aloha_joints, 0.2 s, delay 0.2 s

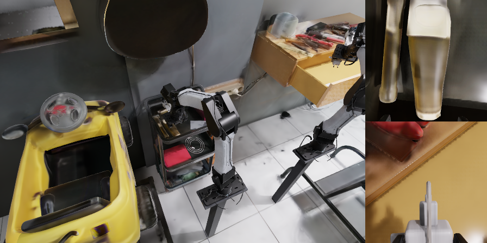R joints -44 75 86 -52 -3 -1, 267 -518 336, 59 -49 -65, -66 -75 -3, 43. L joints 11 101 74 -48 2 5, 374 342 102, 27 2 -96, 11 -99 1, 54. Camera -314 601 912, 62 -28 -73, -41 -91 0
[0.200, 1.755, 1.294, -0.836, 0.036, 0.086, 0.57, -0.771, 1.302, 1.499, -0.904, -0.051, -0.009, 0.45]

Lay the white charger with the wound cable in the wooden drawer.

[0.191, 1.790, 1.274, -0.823, 0.027, 0.091, 0.58, -0.783, 1.309, 1.481, -0.838, -0.011, -0.018, 0.00]
